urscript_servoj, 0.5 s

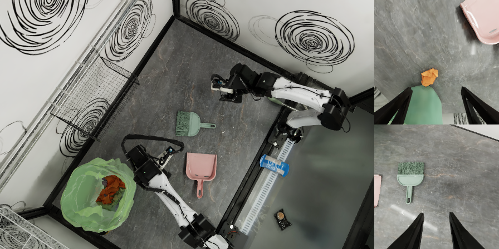R joints 0 75 51 -34 -14 -20, 325 -262 144, 51 24 -82, 42 -91 -1, 46. L joints -18 124 112 -76 0 83, 411 171 123, 4 -2 -100, -98 20 -4, 91. Camera 282 127 1224, 10 -17 -98, -86 -51 0
servoj([-0.0002, 1.3045, 0.8952, -0.5967, -0.2460, -0.3557]) # right
rq_move(128) # right
servoj([-0.3207, 2.1622, 1.9634, -1.3201, 0.0037, 1.4538]) # left
rq_move(4) # left

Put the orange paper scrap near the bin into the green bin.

rq_move(127) # right
servoj([-0.3174, 2.2169, 1.9956, -1.3657, -0.0079, 1.5268]) # left
rq_move(1) # left
